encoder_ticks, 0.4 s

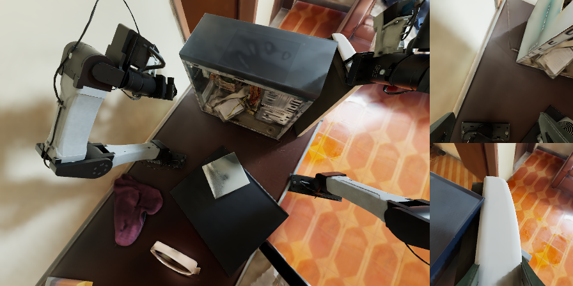R joints 16 70 92 -63 1 1, 304 -262 353, 73 20 -65, 26 -97 0, 37. L joints -26 65 91 -91 -12 -24, 197 292 295, 45 1 -89, 2 -100 0, 92. Camera -79 -2 713, 27 16 -95, 20 -97 -11
2233,2844,3097,1330,2057,2059,37,1751,2788,3079,1009,1913,1772,92

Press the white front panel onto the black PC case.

2421,2814,3127,1222,2366,2334,0,1751,2788,3079,1009,1913,1772,92
